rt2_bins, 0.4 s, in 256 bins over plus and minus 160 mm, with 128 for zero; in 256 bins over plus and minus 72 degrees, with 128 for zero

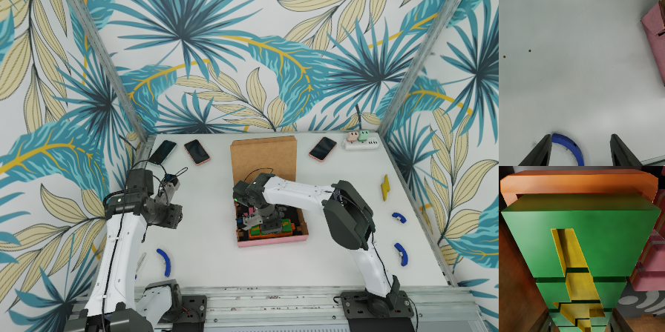R 246 -19 47, 2 -26 -97, 100 7 1, 46. L 233 310 171, 40 -12 -91, -26 -96 1, 52. Camera -128 65 859, 62 0 -78, -2 -100 -2

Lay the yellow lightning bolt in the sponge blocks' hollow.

0 128 130 129 129 128 128 89 128 128 128 128 128 128 113
